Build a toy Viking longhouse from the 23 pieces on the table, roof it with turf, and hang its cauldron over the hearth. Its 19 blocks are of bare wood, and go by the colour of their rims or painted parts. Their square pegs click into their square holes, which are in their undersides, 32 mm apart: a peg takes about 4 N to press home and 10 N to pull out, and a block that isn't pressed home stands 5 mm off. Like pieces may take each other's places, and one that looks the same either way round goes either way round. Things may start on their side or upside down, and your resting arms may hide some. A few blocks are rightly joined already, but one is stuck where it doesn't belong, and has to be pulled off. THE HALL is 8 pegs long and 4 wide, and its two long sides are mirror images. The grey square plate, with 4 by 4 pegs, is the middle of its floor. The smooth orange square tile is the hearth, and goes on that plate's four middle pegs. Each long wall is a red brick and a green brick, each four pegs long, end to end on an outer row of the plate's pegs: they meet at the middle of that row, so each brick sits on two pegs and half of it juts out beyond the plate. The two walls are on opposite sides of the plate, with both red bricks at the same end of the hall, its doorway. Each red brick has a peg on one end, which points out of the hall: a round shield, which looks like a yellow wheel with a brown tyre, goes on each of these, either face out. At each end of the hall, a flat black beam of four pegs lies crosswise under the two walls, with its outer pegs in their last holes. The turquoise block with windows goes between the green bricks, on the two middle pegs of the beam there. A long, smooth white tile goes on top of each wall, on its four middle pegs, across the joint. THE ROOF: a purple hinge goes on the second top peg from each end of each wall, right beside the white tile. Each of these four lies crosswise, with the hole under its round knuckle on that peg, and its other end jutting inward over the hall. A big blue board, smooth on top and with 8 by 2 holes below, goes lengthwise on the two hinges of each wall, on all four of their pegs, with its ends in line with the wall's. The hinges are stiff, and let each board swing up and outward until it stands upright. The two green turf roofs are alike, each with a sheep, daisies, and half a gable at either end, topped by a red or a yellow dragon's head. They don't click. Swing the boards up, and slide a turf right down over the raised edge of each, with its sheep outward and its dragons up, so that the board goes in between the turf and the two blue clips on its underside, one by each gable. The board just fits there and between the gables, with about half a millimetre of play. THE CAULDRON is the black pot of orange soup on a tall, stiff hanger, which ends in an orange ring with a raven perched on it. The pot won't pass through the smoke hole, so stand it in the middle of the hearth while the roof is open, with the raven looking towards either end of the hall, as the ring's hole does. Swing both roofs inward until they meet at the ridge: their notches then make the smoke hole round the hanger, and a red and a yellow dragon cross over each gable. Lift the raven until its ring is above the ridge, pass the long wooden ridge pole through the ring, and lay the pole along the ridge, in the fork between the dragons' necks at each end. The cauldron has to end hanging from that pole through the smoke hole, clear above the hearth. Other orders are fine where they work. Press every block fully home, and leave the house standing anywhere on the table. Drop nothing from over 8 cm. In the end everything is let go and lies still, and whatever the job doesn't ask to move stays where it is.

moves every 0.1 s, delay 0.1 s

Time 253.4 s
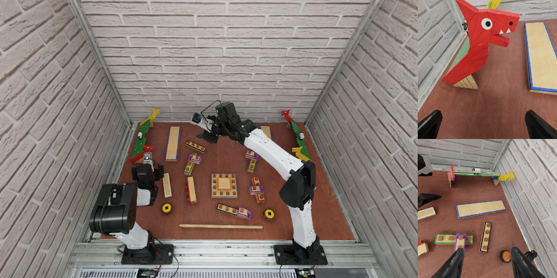C551 R490658393430555545530466589056 L425709380473543586596520521093

R526563481475498508500
R532577478473499511500
R531570475475498514500
R528553468479498517500
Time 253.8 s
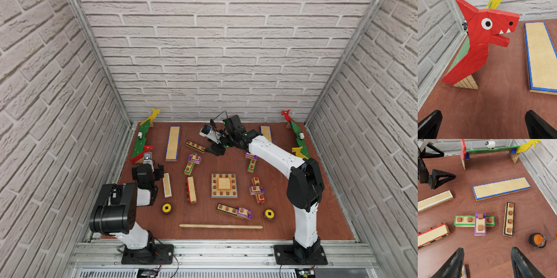C551 R500684387429564529531492595056 L425709380473543586596520521093

R524535466483498519500
R512516486491500517500
R501506508497502514500
R483495543506506509500
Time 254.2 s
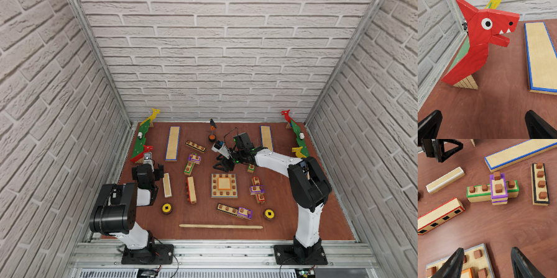C551 R509702379423561517533515593056 L425709380473543586596520521093

R474502564509508504500
R470508576510511500500
R473511577511513497500
R480517559509512496500
